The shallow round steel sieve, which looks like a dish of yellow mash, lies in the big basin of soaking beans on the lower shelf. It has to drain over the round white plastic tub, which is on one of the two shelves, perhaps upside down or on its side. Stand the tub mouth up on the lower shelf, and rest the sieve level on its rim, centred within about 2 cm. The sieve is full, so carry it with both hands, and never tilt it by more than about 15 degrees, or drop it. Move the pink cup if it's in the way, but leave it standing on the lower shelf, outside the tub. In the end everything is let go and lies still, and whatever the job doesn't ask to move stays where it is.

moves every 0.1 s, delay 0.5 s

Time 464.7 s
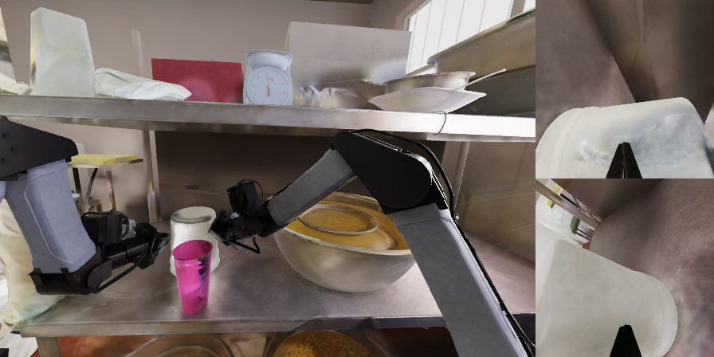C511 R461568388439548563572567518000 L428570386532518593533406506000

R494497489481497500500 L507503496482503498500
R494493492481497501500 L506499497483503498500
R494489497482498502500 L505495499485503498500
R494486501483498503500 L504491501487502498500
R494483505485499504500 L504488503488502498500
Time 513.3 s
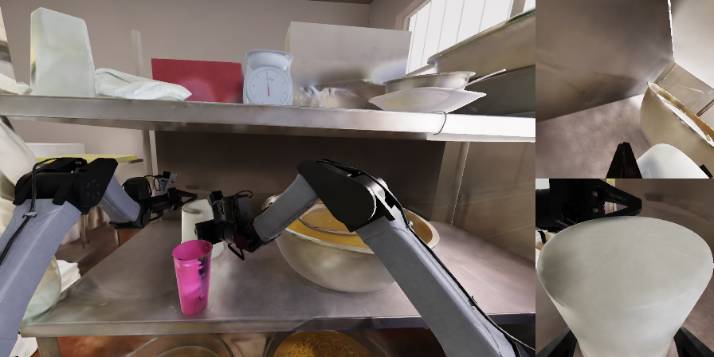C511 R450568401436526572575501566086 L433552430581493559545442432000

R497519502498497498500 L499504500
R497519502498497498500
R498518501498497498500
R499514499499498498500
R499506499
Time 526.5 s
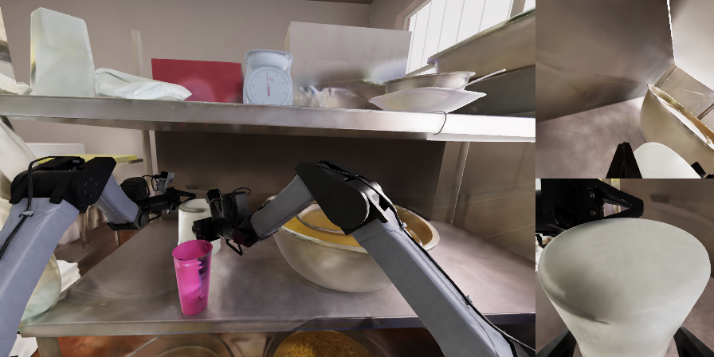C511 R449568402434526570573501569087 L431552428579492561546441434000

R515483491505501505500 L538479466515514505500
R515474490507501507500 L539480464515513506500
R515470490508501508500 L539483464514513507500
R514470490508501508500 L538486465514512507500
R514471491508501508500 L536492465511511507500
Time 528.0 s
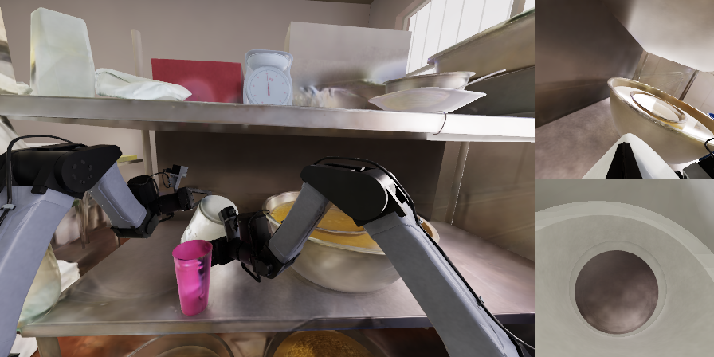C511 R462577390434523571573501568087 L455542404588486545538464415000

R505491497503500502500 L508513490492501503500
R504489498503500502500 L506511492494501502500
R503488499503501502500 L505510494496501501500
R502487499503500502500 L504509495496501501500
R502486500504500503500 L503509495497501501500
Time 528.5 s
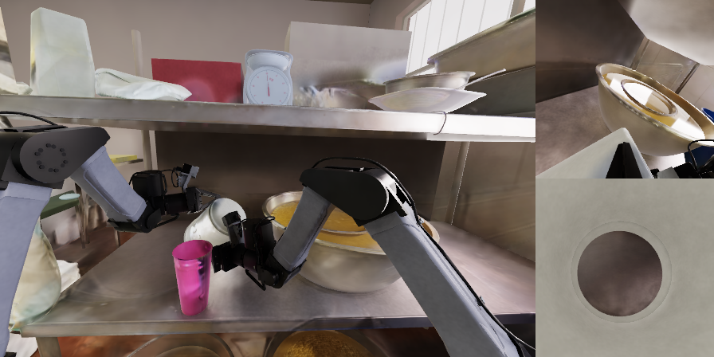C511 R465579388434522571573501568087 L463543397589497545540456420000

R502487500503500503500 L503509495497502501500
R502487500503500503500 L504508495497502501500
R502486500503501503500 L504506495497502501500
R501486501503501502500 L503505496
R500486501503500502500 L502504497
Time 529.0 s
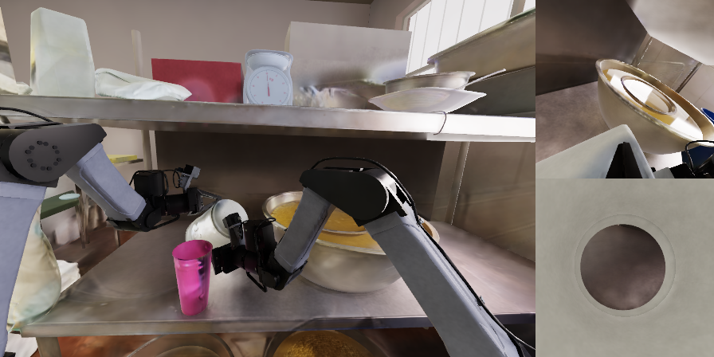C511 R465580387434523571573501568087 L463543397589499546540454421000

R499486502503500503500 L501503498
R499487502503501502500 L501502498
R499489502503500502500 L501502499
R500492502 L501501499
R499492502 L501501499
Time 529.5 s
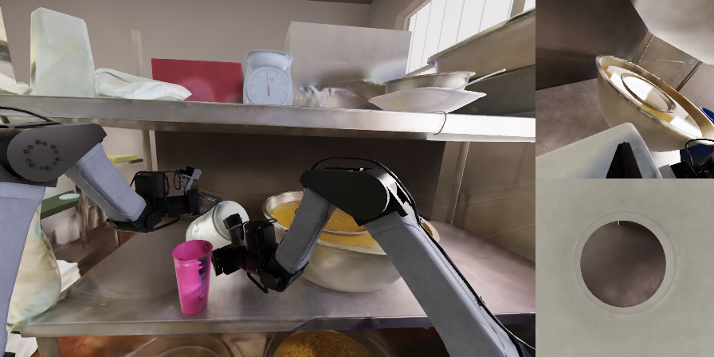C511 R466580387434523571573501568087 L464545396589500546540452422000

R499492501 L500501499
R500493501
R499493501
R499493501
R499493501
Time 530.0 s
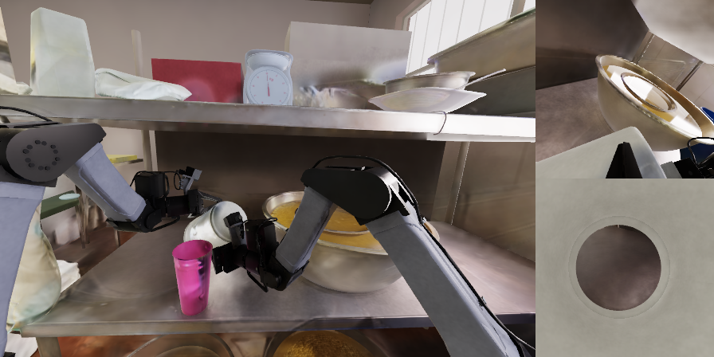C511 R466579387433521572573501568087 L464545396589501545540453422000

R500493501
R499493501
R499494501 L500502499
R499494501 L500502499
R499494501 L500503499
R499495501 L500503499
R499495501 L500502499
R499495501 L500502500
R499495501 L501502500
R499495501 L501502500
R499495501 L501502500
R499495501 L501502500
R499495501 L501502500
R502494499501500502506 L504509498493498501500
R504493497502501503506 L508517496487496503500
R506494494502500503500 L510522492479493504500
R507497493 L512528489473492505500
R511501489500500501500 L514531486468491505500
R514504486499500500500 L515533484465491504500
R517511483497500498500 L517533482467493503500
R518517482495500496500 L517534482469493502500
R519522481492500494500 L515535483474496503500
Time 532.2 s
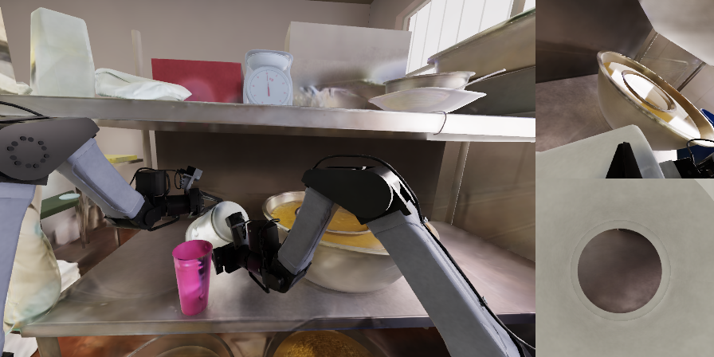C511 R468578386433519572574500568092 L465545394587507549544446429000

R520527480490500492500 L514537483478499504500
R520530480488500491500 L512539482480501506500
R521534479487500489500 L511542482481501507500
R519534480487500489500 L508538484485503507500
R518535481486500488500 L507539484487505508500
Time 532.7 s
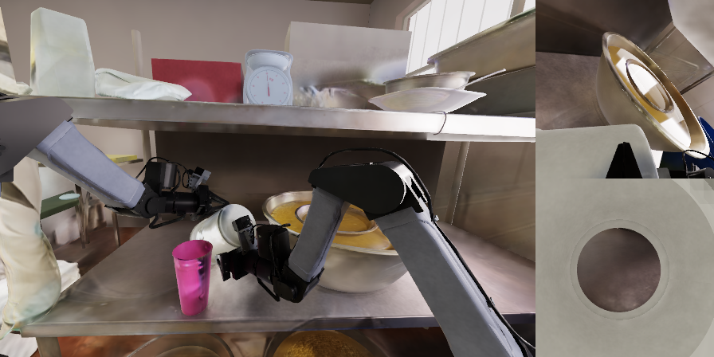C511 R474579380433520572573500568092 L472546389584519550549433444000

R515538484486500487500 L506540486487505508500
R513539485487500487500 L506540488487504509500
R512537487488500488500 L506540491487502508500
R511536487489500489500 L505539492487501507500
R510534489489500490500 L504539494487500506500
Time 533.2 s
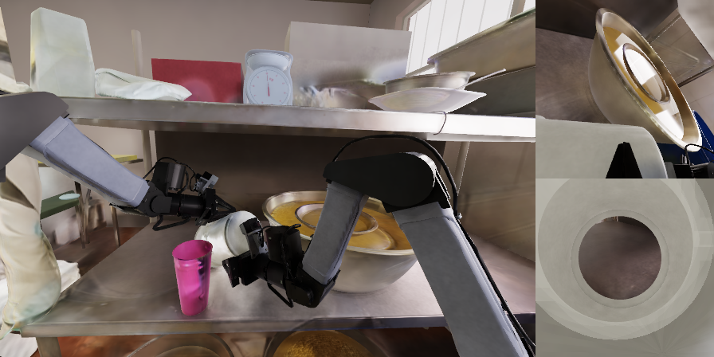C511 R480579374434525571574501568092 L477549385587525543547430446000

R508533490490500491500 L502538495487499506500
R508533490490500491500 L502538496487498506500
R508532491490500491500 L502538496487498506500
R508532491490500491500 L501538496487498506500
R507531491491500491500 L501538496487498506500
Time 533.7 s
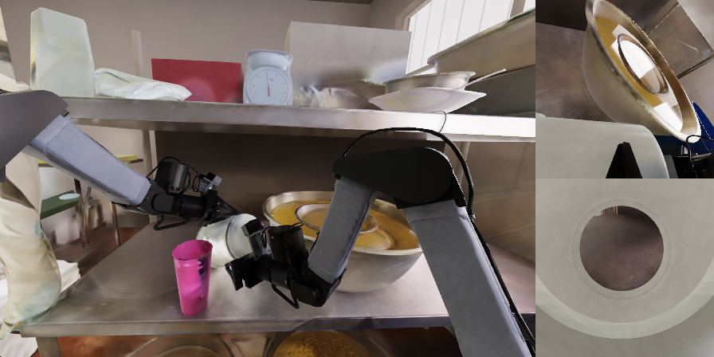C511 R482580373435529570574501568092 L478550383588527539546431444000

R506529492491500492500 L500537497487498506500
R506528493492500492500 L499537498488498506500
R504525493493499493500 L498535499489497506500
R504524493493499493500 L497534498489497506500
R504524494494499493500 L497534497489497506500
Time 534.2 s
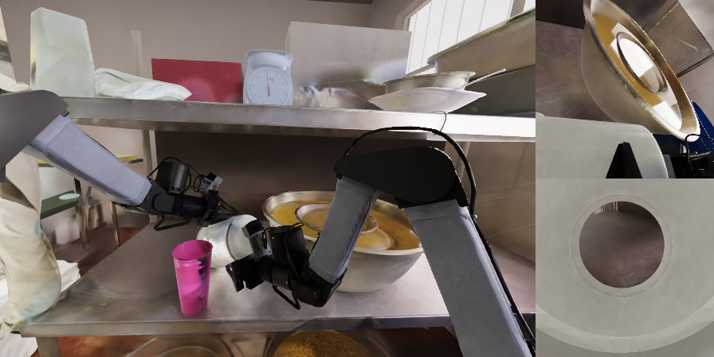C511 R482581372436531570574501568092 L479550382588527538546431444000

R504523494494499493500 L497534497489497506500
R504521494494499493500 L497533497489497506500
R502515496496499496500 L496529498490497505500
R500508498 L495523500492496504500
R497498501 L495512502497496503500
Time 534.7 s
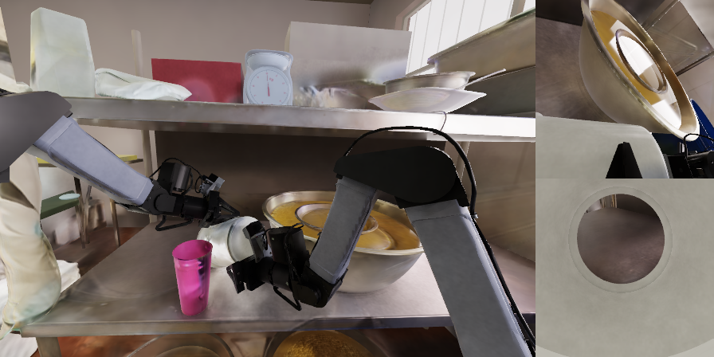C511 R483582372436532570574502567092 L479551382589528537545431444000

R496492503504500504500 L496500505501497501500
R496488505504501505500 L497493507504498500500
R496487506505501505500 L499488507505499499500
R496487505505501505500 L499489506505499499500
R496487505504501504500 L500489506505499499500
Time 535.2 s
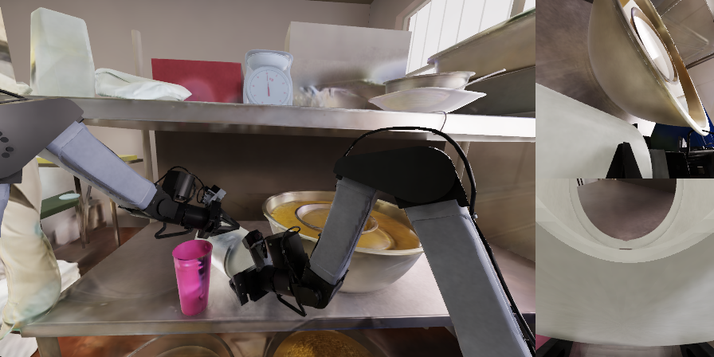C511 R485590369439545566573500568093 L479561380587537534549426454000

R497488505504501504500 L500489505505500499500
R497488504503501503500 L501489505505500499500
R498490504503501503500 L501490504504500498500
R498492503502500502500 L501490503504500498500
R498492502 L501490503503501498500
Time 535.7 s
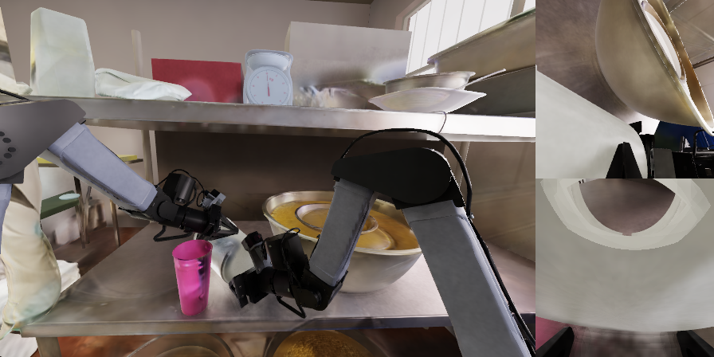C511 R484590369439544566573501568093 L479562380586539534551426456000

L502491502503501498500
R502507499498500497500 L502491501503501498500
R503510498496500496500 L502491501502501498500
R504511498496500496500 L502492501502501498500
R504511497496500496500 L502492501502501498500
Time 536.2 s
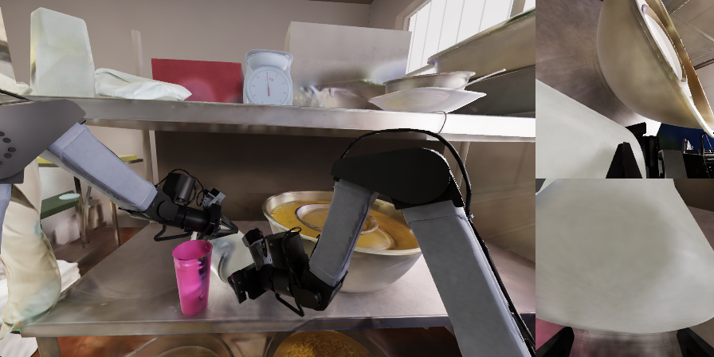C511 R483586371437537568574501568093 L479562381585539536552427455000

R504511497496500496500 L502492501502501498500
R504511497496500496500 L502492501502501498500
R503509498497500497500 L501492501
R502505499 L501493500
R501502499 L501494500
L501495500
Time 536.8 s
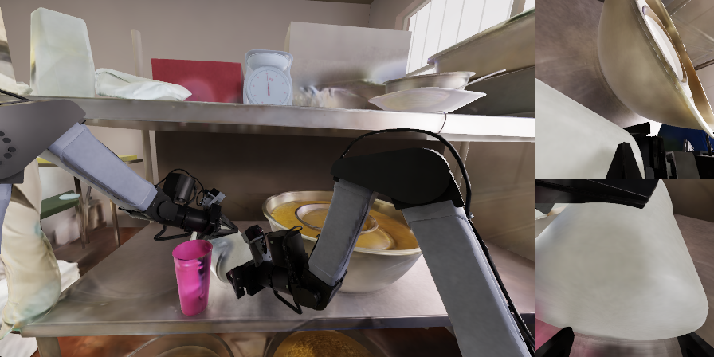C511 R483585371436536568574501568093 L479562381585538536552427455000

L501495500
L500496500
L500497500
L500498500
hold
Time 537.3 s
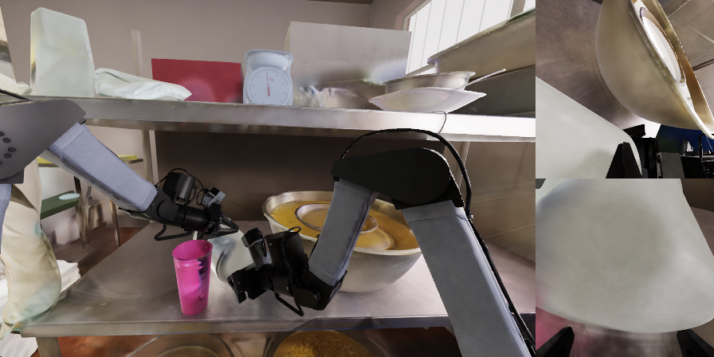C511 R483588370438540567574501568093 L479561381586537536551427454000

R506497496500501500500 L490487500501501495540
R512495492 L481476499501502490540
R519492484499504498500 L462468504503500485530
R525493479498506496500 L448472507504497484507
R522488472499507495500 L443485507503496483500
R520485469499509495500 L443497505501496483500
R518483467500510495500 L453514511495500484500
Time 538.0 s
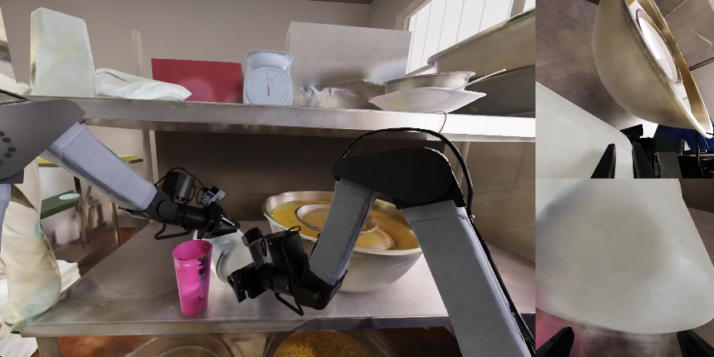C511 R485585369437538568574501568093 L475555382588531536546425452041

R520483467500511494500 L461532518490503485500
R523484470500511494500 L477551525481507487500
R525484471500512493500 L488553530478510489500
R527481477500511493500 L501546531478512492500
R528478480499510493500 L508545528476512494500
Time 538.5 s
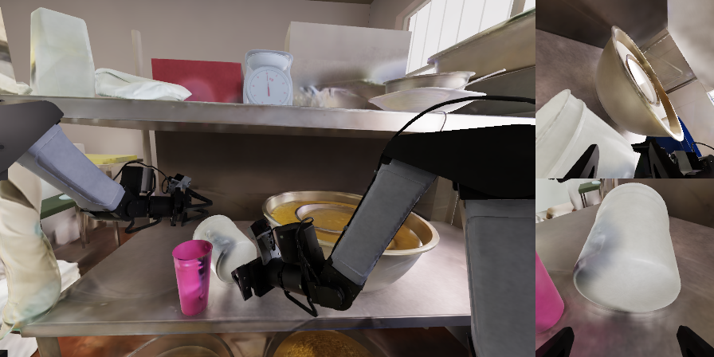C511 R488571357439535571575498566093 L451549389589510545534419452046

R531473491498509495500 L513543520473511497500
R531468500498508498500 L517543512471510499500
R533465514497508503500 L520538502472508500500
R537466523497507506500 L521534496473507501500
R543477532496507508500 L519532490473507502500
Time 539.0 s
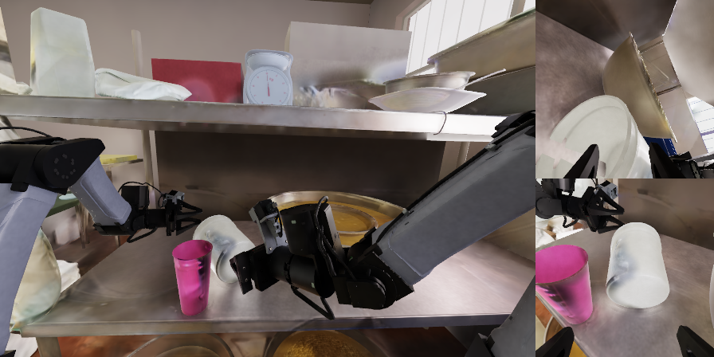C511 R492556346442530575578497562093 L446560403593507535521409463046

R541485532495505510500 L516528490474506503500
R539494531495503510500 L515526487474506503500
R537501529495502510500 L515526484473506503500
R537508527495501509500 L516527485473506503500
R537513525495500509500 L517527485473506504500
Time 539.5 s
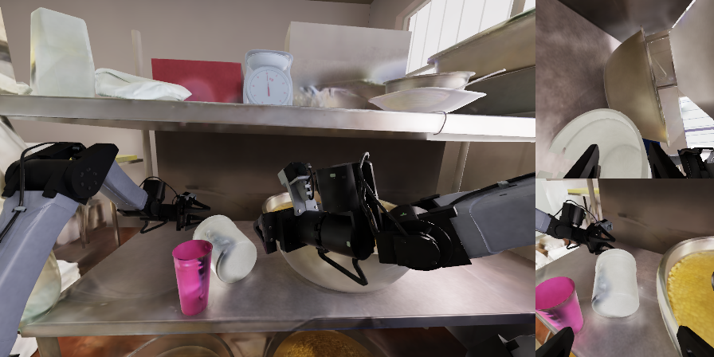C511 R507537351448523582585503553093 L451562411596514525519404478046

R538516524495500509500 L516527487475506503500
R538512524496500510500 L516527488477506503500
R539510526496500510500 L513529489480505503500
R541513528495500510500 L512530490482504503500
R546515531493501510500 L510530490484503503500
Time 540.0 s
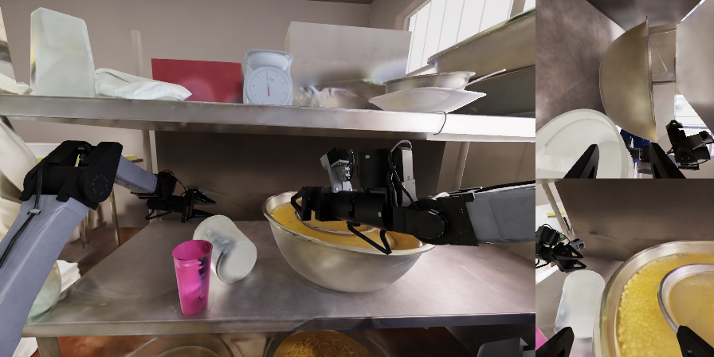C511 R528534366457520588590515541093 L455557412597519516521403491046

R549512533493502511500 L509530492486503503500
R551507537492503513500 L507529493488502502500
R552502541492504514500 L505530493489501502500
R551505543489505515500 L505531492489501502500
R550513543485506516500 L505531492489501502500
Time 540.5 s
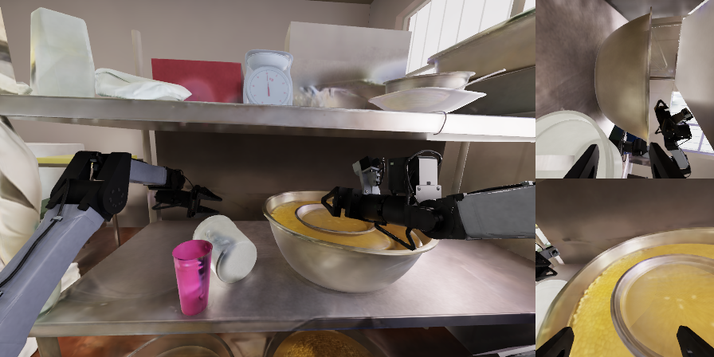C511 R551539377465523591592528529093 L459555413597522510522402497046

R541521540482506516500 L505532491488501502500
R534527536480506516500 L504531491488501502500
R523527528483505514500 L504531491488501502500
R518525522485504512500 L504530492489501502500
R513522516489502509500 L503524493491501502500
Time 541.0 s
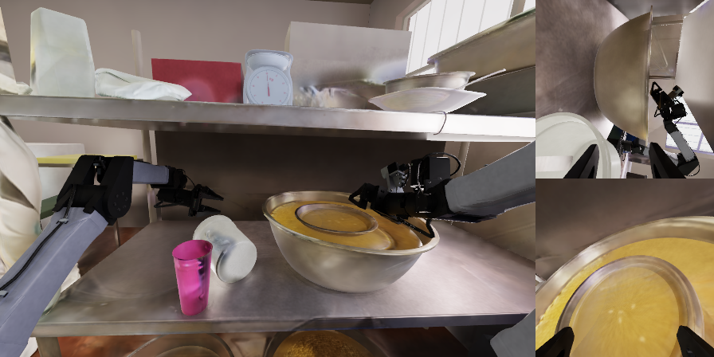C511 R576541394472529592589543513093 L460555414597522509522403497046

R511518515492501507500 L501513495495500501500
R507517509493501505500 L500503497
R503516506494500504500 L499497499
R502516503495500504500 L499490503503500500500
R502515503495500504500 L499487503504500499500
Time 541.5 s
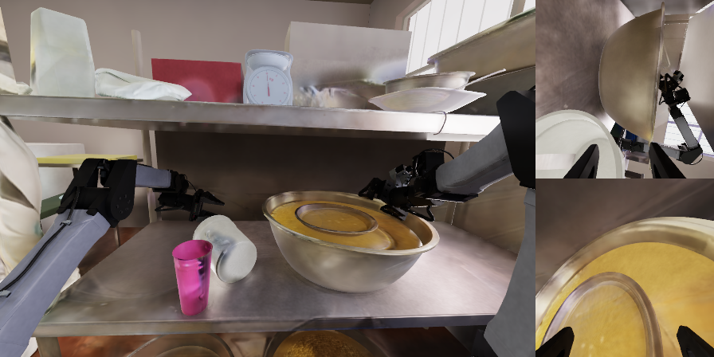C511 R587544406475539588583555499093 L461563412597524506524403506046

R502515504496500503500 L499488503504500499500
R502515504496500503500 L500491502
R502513503496500503500 L500492501
R501508501498500502500 L500492501
L500492501
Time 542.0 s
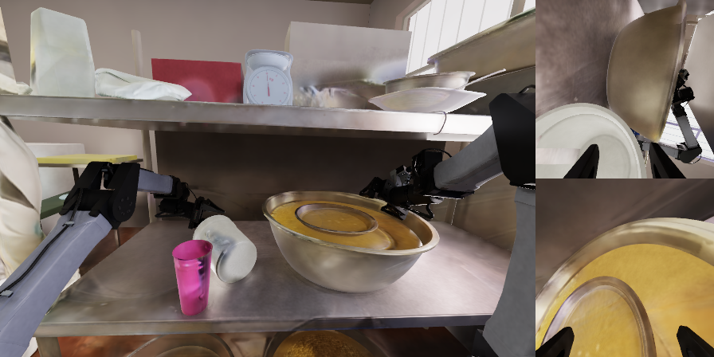C511 R588545407475540588583556498093 L461565411597525505525403509046

L501492501
L501493501
L500493500
L500494500
L500495500
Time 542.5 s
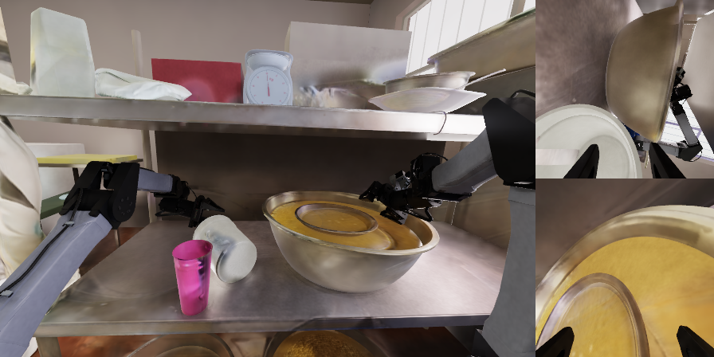C511 R588549408474543586581558495093 L461565411597525505525403508046

L501495500
L501495500
L500496499
L500497500
L500497500
hold
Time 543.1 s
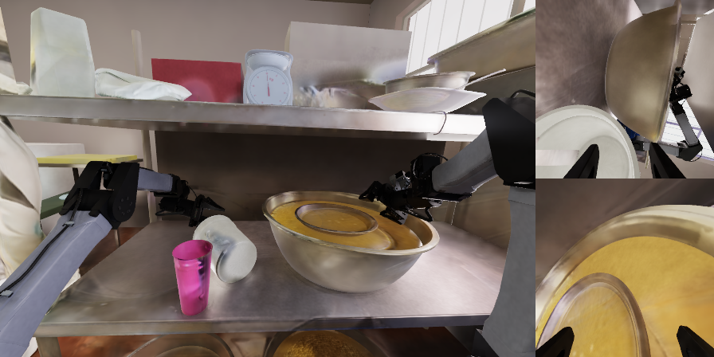C511 R588549408474543586581559495093 L461564412597525505524403507046

hold
hold
hold
hold
hold
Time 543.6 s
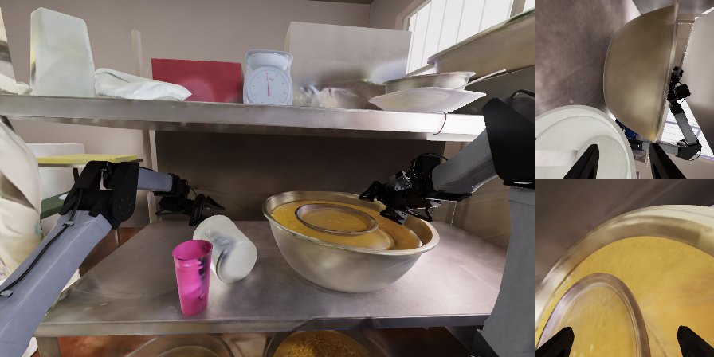C511 R588549408474543586581559495093 L461563412597524505524403507046

hold
hold
hold
hold
R500501500499500500460 L502500499501500500500
R500501500499500500460 L504500498502500500500
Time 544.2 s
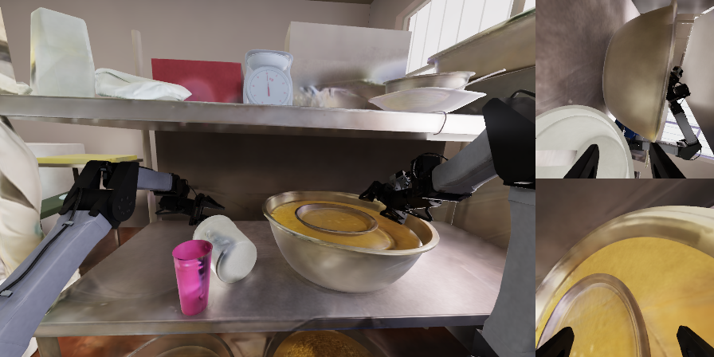C511 R588548408474543586581559496093 L461563412597524505524403507046

R500500500499500500464 L507501494
R500500500499500500483 L510505491500501500500
R500501500499500500491 L512508489
L512511488498502500500
L509512488496501501500
L506510490496501501500
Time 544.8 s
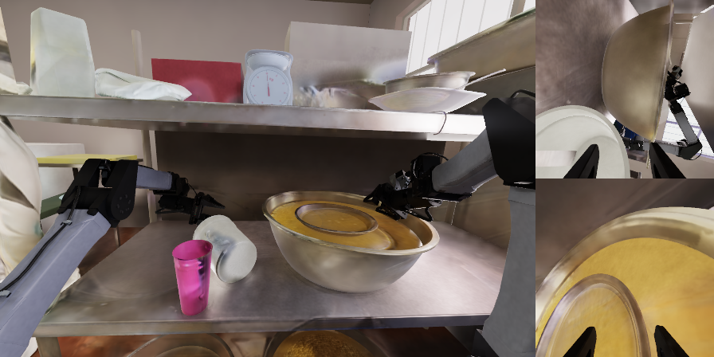C511 R588548408474543587581558496045 L461561411597524506524403505046

L503510493497500501500
L501510496
L501511497
L501511498
L501511498
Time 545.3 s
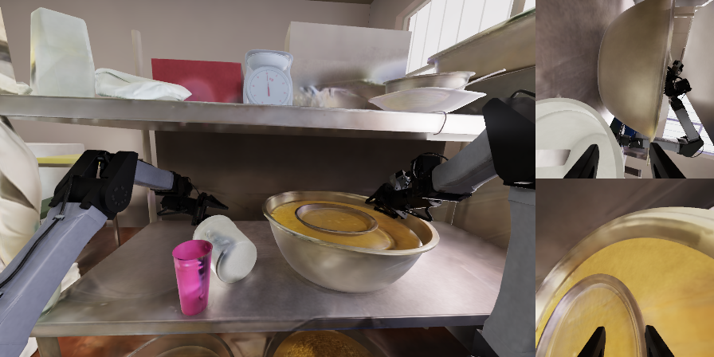C511 R588548408474543587581558496037 L465561407597524504524403505046

L501510498497500501500
L501509498
L501507499
L501507499
L500506499
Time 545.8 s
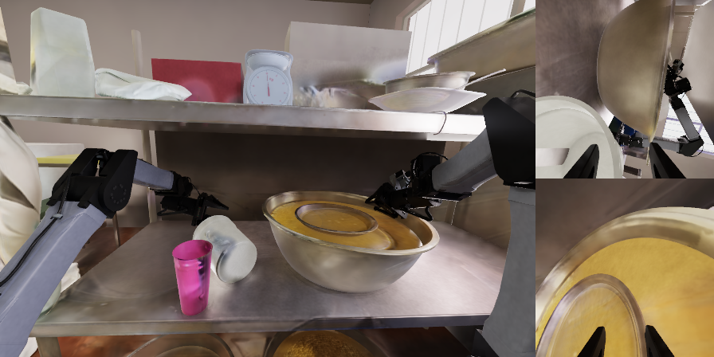C511 R588548408474543586581559495037 L465561406597524504524403505046

L500506500
L499506500
L499506500
L499505500
L499505500
L500505500
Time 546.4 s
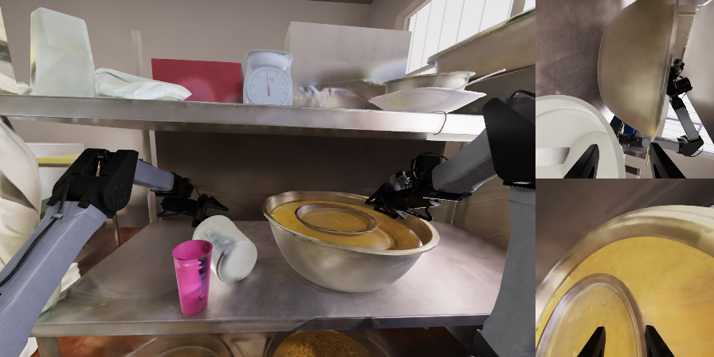C511 R588549408474543586581559495037 L466562406597524503524403506046

L500505500
L500505500
L500504500
L500504500
L500504500
L500504500
L500503500
L500503500
L500503500
L500503500
L500503500
L500503500
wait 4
L500499500500500500460
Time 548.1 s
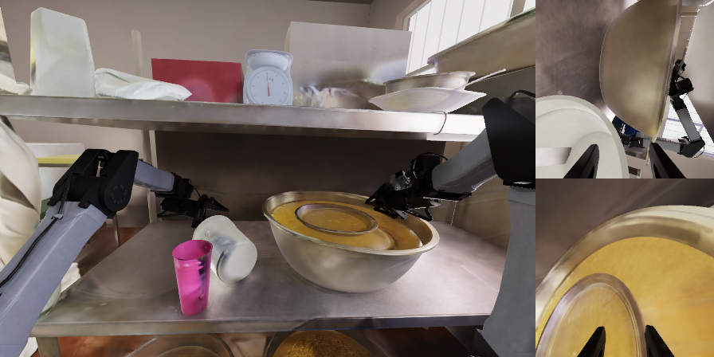C511 R588549408474543586581559495037 L466563406597525503524403506046

L500500500500500500460
L500499500500500500476
L500499500500500499492
L500499500500500499492
L500499500500500499492
hold
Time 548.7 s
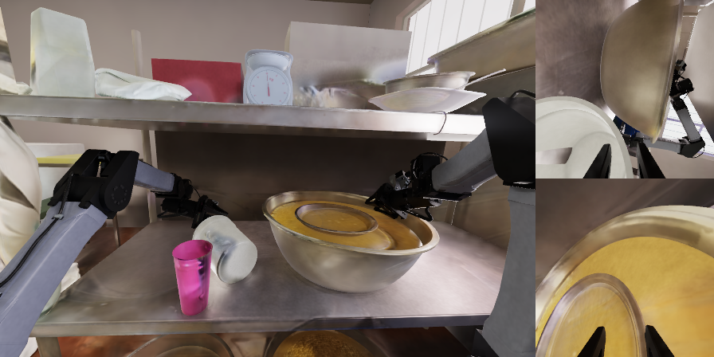C511 R588549408474543586581559495037 L466563406597525503525403507009

hold
L500499499
hold
L498494503
L497490507500499499492
L498485515503498497492
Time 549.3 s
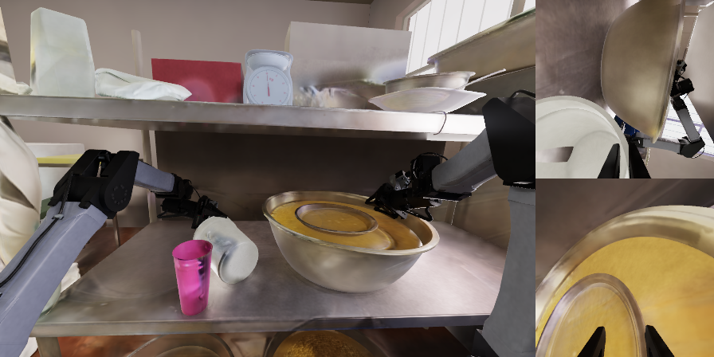C511 R588549408474543586581559495037 L466564405597525503524403507009

L499480522506497496492
L501476525508497494492
L503474527509497493492
L503474523509497492492
L504475517507498491492
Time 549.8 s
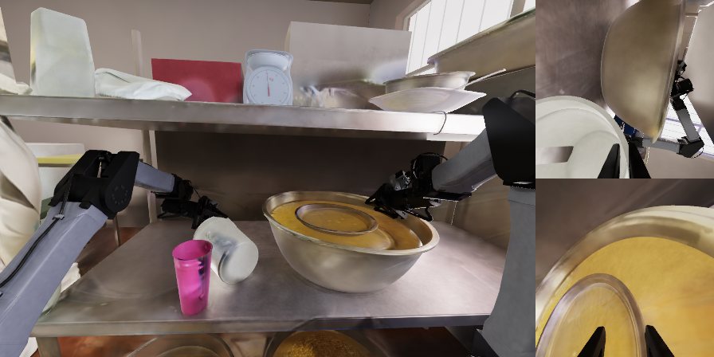C511 R588549408474543586581559495037 L466564406597524503524403508009

L504475511507499491492
L504467510510499492492
L504465508512498493492
L504464506513498494492
L504464504514498495492
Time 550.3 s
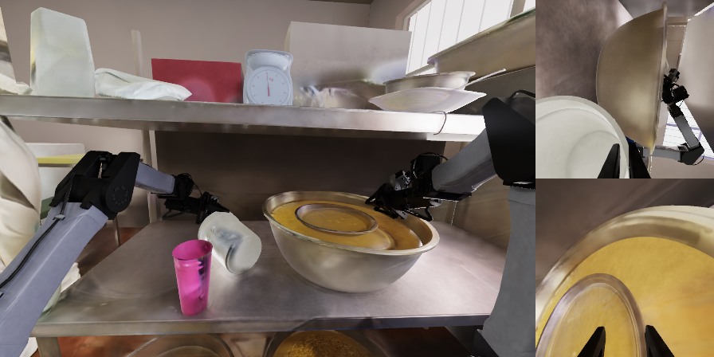C511 R588549408474543586581558495037 L466563414598520509519402505009

L505464502514498495493
L505465499515497496493
L505465497515497496493
L505466495515496496493
L505467494516495495493
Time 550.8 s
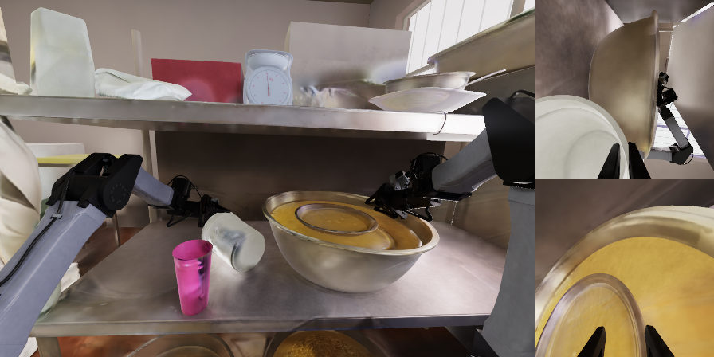C511 R588549408474543586581558495037 L467562415599511512511401502009

L504468492517493495493
L503469491518492495493
L503470488519491495493
L503470486520490495493
L503470481522489494493
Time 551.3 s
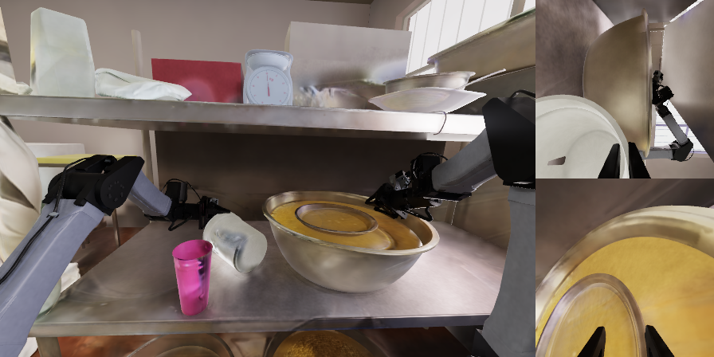C511 R588549408474543586581558495037 L467561412599505514505400496009

L502470478524487494493
L501470473525485495493
L500470469526483497493
L501470466527483502493
L502470466528482507493
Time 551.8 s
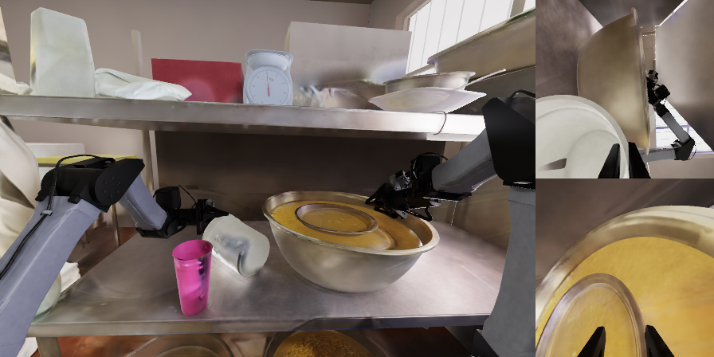C511 R588549408474543586581558495037 L467561405598499521501401489009

L503470468527485514493
L505474471526487518493
L505480478522490521493
L503487483519491523493
L501492489516492524493
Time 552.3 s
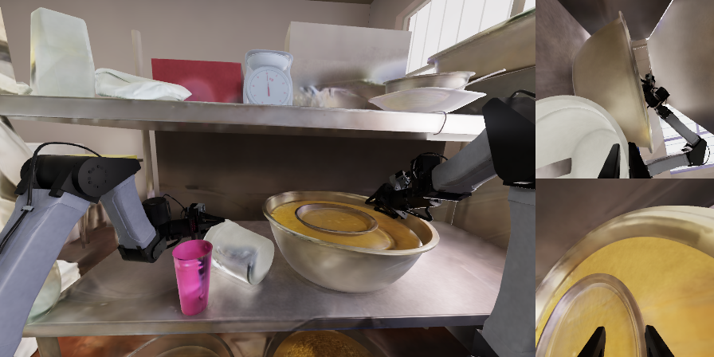C511 R588549408474543586581558495037 L467560390593494537504403475009

L499496492515492524493
L497499496514491525493
L495502498514491527493
L492504502514490529493
L490505507514490531493
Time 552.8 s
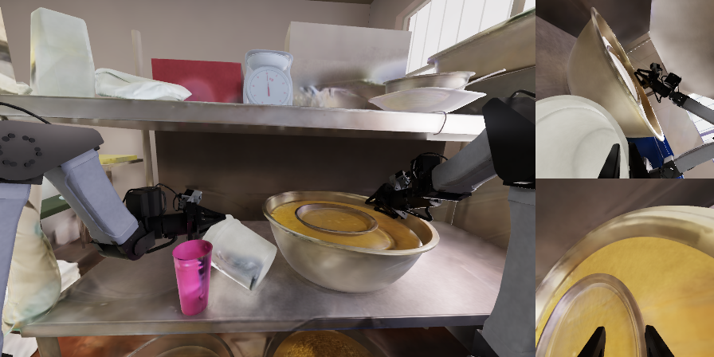C511 R588549408474543586581558495037 L471550377591503541525416452009

L487507514514489534493
L485508519515487537493
L482511523516486540493
L479514525516486542493
L476518526515486544493
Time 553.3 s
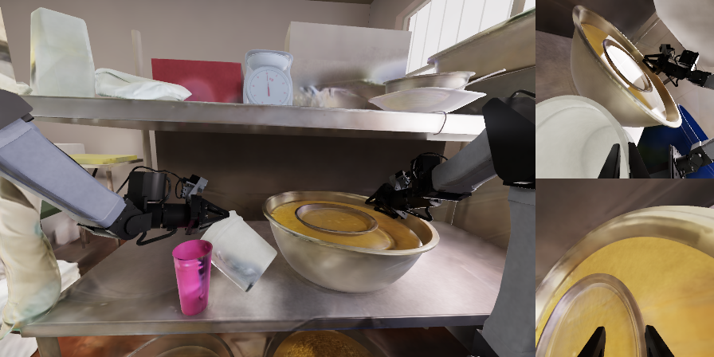C511 R588549408474543586581558495037 L475546371588519543544436437008

L474523525513486545493
L474526521510488543493
L474529518507489540493
L475529515504490535493
L477527512501490530493
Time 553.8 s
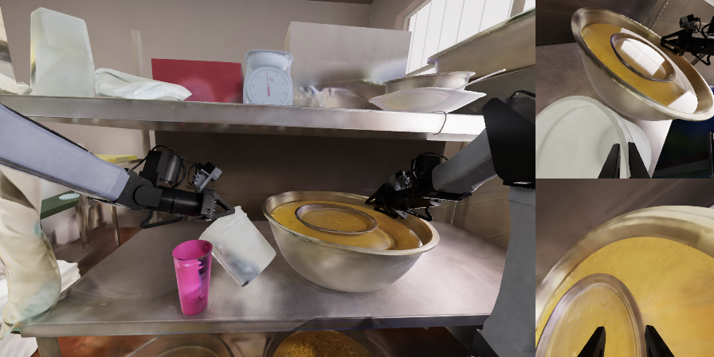C511 R588549408474543586581558495037 L477545374580536549560462429008

L479524510499491524493
L481522509498491519493
L480520507498491515493
L479519506497491513493
L479519506497491512493
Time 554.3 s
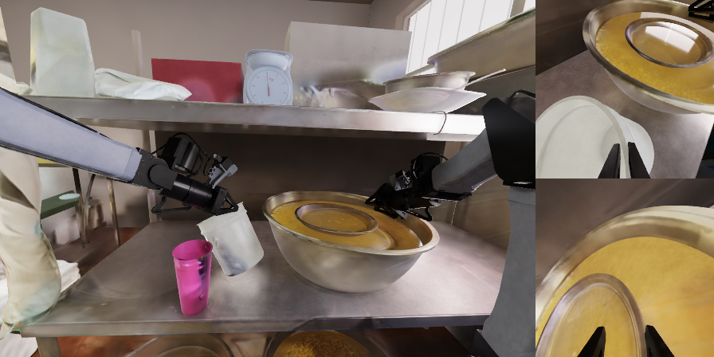C511 R588549408474543586581558495037 L478545379565550557568494427008

L478518506496491511493
L479518506496491510493
L479518506496491510493
L479518506496491510493
L480517505496492509493
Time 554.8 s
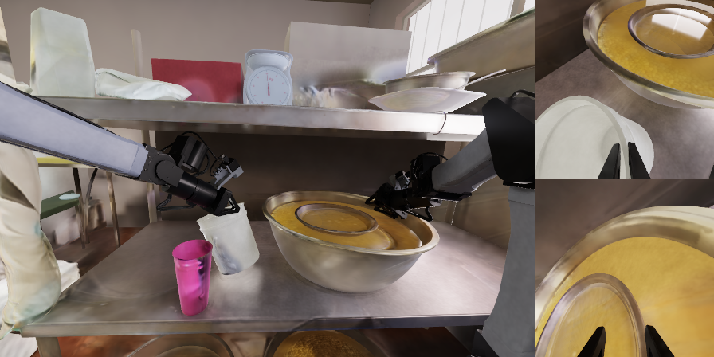C511 R588549408474543586581558495037 L479546379562553558568501427008

L482517504496492508493
L484516502496493507493
L487515501496494505493
L490514499496496504493
L492513498495498503493
